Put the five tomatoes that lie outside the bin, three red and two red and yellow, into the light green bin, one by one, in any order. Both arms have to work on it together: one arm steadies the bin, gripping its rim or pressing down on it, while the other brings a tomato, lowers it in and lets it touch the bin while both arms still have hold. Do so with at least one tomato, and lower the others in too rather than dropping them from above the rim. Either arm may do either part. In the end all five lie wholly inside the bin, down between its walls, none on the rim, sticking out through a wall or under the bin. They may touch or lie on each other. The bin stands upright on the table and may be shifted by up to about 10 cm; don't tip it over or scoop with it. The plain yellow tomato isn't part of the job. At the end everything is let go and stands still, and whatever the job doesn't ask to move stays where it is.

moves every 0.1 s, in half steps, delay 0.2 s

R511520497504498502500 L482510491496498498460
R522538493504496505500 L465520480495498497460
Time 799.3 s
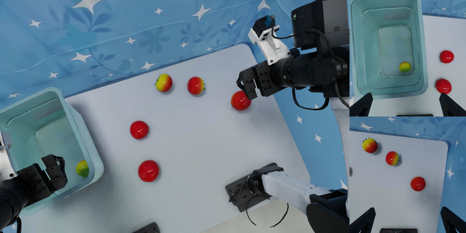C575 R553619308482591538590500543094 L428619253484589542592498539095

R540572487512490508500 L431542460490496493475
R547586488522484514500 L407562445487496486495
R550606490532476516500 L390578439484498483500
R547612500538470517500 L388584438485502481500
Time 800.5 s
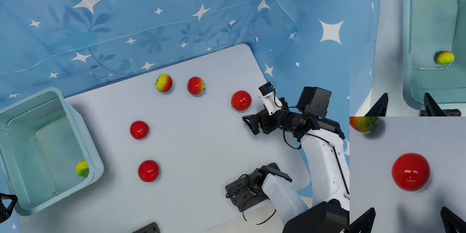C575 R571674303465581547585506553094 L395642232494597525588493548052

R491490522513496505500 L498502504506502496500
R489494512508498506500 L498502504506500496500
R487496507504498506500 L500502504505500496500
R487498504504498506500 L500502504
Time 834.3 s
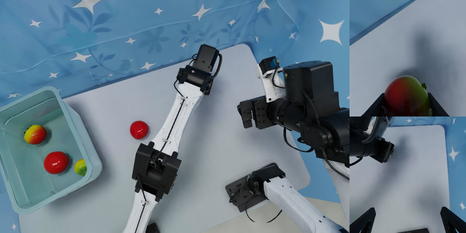C575 R556632295487587547596500528094 L521680331508592537597502474057

L376326436503468499490
L363320429505464498490
L360334423507462499490
L360350423509460500490
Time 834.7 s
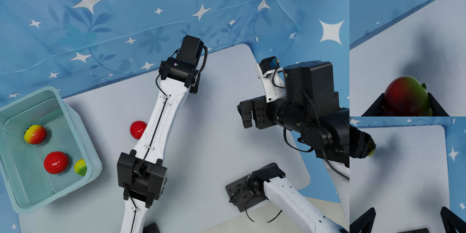C575 R556632295487587547596500528094 L506667325504594534599502484057

L356372417506460501490
L355380414505460503490
L354384411508460502490
L356384408510460503490
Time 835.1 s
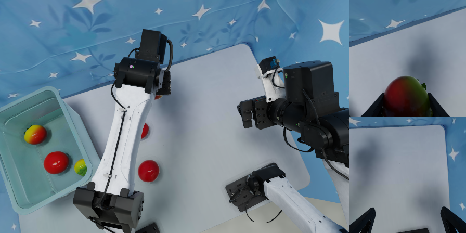C575 R556632295487587547596500528094 L480649314496594534600502506057

L356388403512460504490
L359388403512462504490
L360398401512462504490
L361406399511462505490
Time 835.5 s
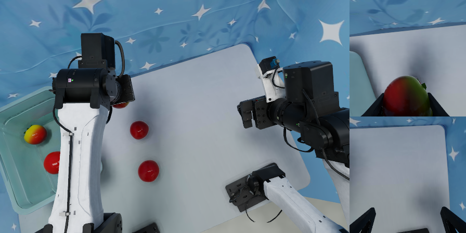C575 R556632295487587547596500528094 L455637303488593533596502527057

L362424397511462505490
L363436398511462505490
L374472408509464505490
L386500421510464503490
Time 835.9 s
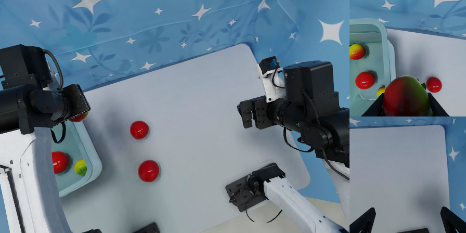C575 R556632295487587547596500528094 L428630290479593531586503550057

L403548443508466502490
L413576469512468504490
L421598491515470506490
L424602508518470509490
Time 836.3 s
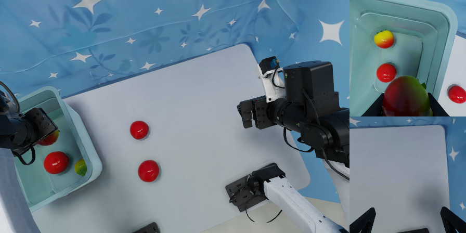C575 R556632295487587547596500528094 L409645276477595520574504567057

L425600524521472511490
L425606536520476513490
L432590544520482513490
L440566550520488515490
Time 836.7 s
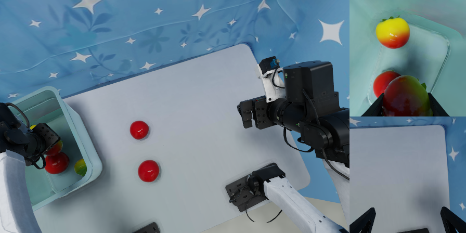C575 R556632295487587547596500528094 L400669274476596516565503576057

L452530545520492515490
L460506538518494514490
L476508524513496509490
L487516511508496506490
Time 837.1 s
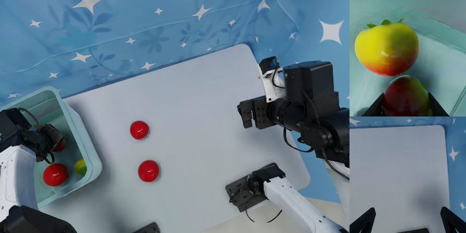C575 R556632295487587547596500528094 L394680279472594521562501578057

L495518504505496503490
L499516502
L500516500
L500516500
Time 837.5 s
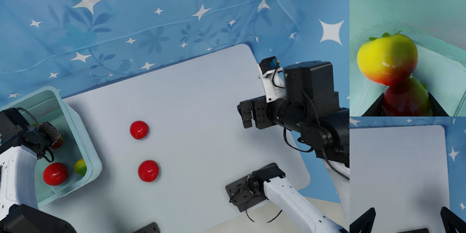C575 R556632295487587547596500528094 L392680280470592523562501578056

L500516500
L500516500
L500516500
L500516500
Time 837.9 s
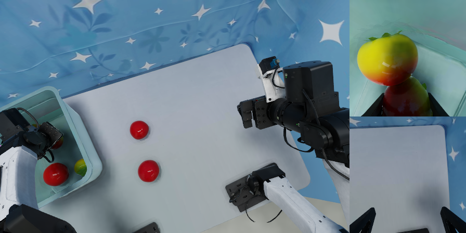C575 R556632295487587547596500528094 L392681280469592524562501578056

L498500504
L495482504504496502490
L498488504502496501514
L499494502500496500512
L505464496504496502511
L508428493507496504500
L518386482509496505500
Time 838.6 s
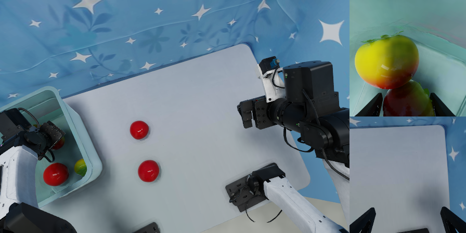C575 R556632295487587547596500528094 L392682280470593523562501578067

L527352473511494505500
L551320461512488502500
L575308451514480498500
L605316440514472491500
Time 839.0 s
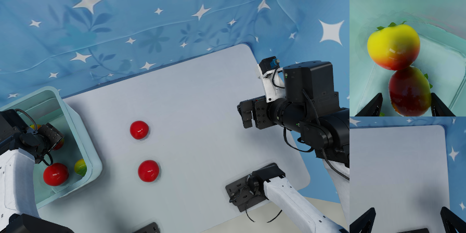C575 R556632295487587547596500528094 L396671275471593522561501579067

L627334428511468483500
L649358424507462477500
L659376418507458474500
L675406414504454471500
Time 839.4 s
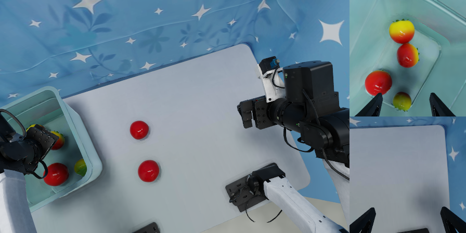C575 R556632295487587547596500528094 L408650269472593524552494585067

L682428414502452470500
L684464417502450470500
L682494423502448470500
L671532426500448469528
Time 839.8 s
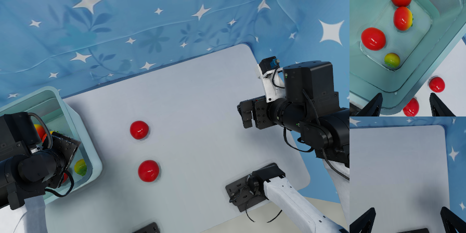C575 R556632295487587547596500528094 L438637260482596522535486593067

L659552436502446470528
L642576452506446471514
L630586470509448473500
L596598493511452479500
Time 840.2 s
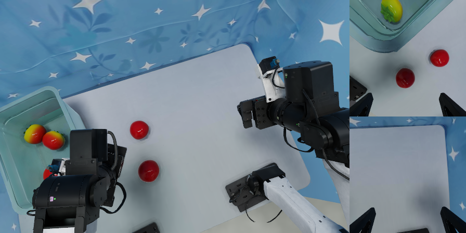C575 R556632295487587547596500528094 L466649250492599514519488597094

L570602513514460482500
L539576525515470488500
L523550530515480492500
L515514528517488493500
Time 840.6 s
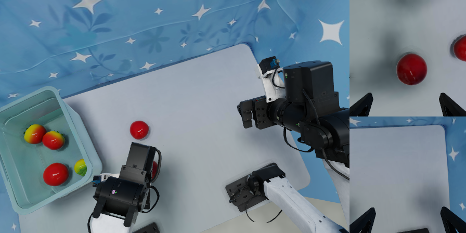C575 R556632295487587547596500528094 L478669247496599511501490599094

L511498517513492496500
L508488506509496496500
L505486498505496498500
L505488494
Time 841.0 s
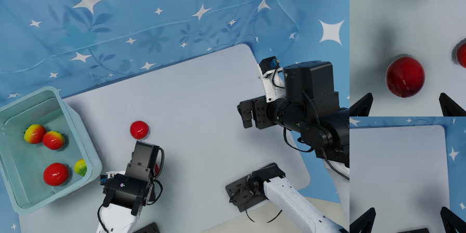C575 R556632295487587547596500528094 L479673251498599516497484599094

L504488493
L503488490
L500488491
L499488493
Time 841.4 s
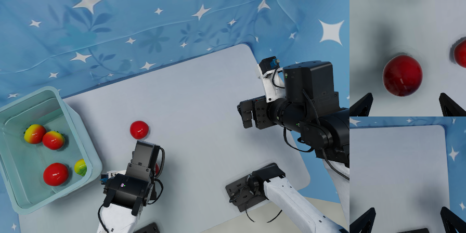C575 R556632295487587547596500528094 L480673252498599517496483598094

L498490495
L499494497
hold
hold
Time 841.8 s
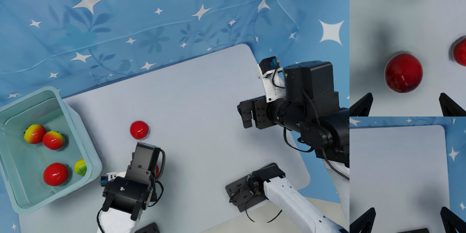C575 R556632295487587547596500528094 L480671251499598518495482598094

hold
L498498504
L500498504
L500498504
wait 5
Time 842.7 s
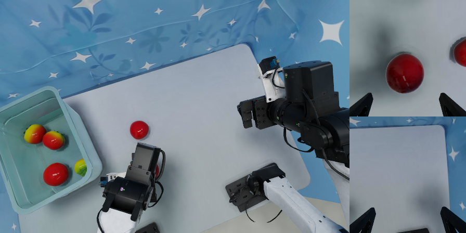C575 R556632295487587547596500528094 L479671251498598518495482598094

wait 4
L497524501
L493546501
L494572504
L494590504
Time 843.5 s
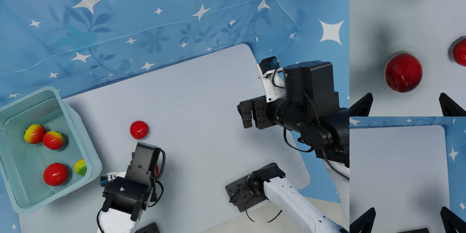C575 R556632295487587547596500528094 L480672251498598518495482598094

L496576512
L496560516
L498534517506500496500
L497524510
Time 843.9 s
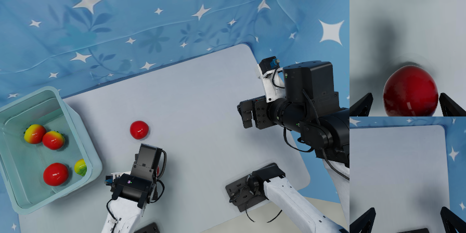C575 R556632295487587547596500528094 L479684251498599515496484599094

L496516503503500499486
L496516495500500500486
L494516490497500501492
L493516487
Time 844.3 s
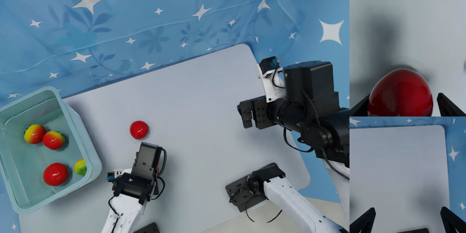C575 R556632295487587547596500528094 L480685254499598519496481598081

L493514487
L493514487
L494512490496500500460
L496508495498500499460
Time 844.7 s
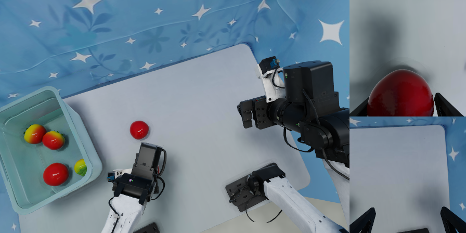C575 R556632295487587547596500528094 L480686253499598519496481598081

L496504498498500499460
L497504496498500499460
L498504495498500499460
L500504496498500499460
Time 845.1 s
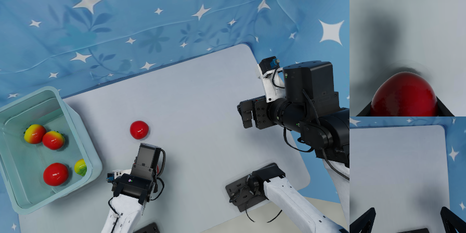C575 R556632295487587547596500528094 L479687253499598519496481598065

L500504496
L500504496
L500504496
L500504496
L500504496
L500504496
L500504496
L500504496
L501476498500500500490
L501448503503500499490
L501410507506498501490
L501380512510496503490
L485350517511492505490
